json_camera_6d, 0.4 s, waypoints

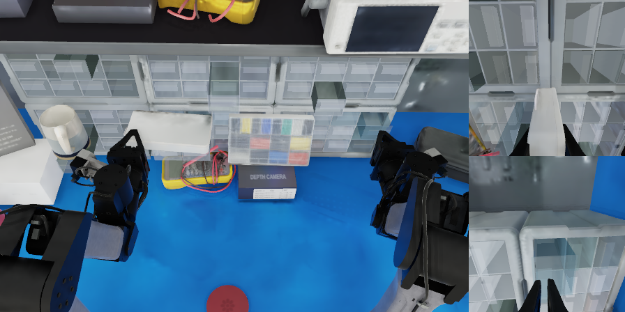R 336 -43 886, 5 -72 69, -3 69 72, 9. L -214 -37 841, -2 -79 62, 1 -62 -79, 25. Camera 820, 1 -63 -78
{"right": {"position": [0.336, -0.043, 0.886], "rotation": [0.998, 0.055, -0.018, -0.025, 0.690, 0.723], "gripper": 0.009}, "left": {"position": [-0.214, -0.037, 0.841], "rotation": [-1.000, 0.005, -0.019, 0.012, -0.618, -0.786], "gripper": 0.025}}

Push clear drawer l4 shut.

{"right": {"position": [0.333, -0.074, 0.920], "rotation": [1.000, 0.017, 0.007, -0.017, 0.687, 0.726], "gripper": 0.009}, "left": {"position": [-0.213, -0.046, 0.830], "rotation": [-1.000, -0.005, -0.019, 0.018, -0.622, -0.783], "gripper": 0.000}}
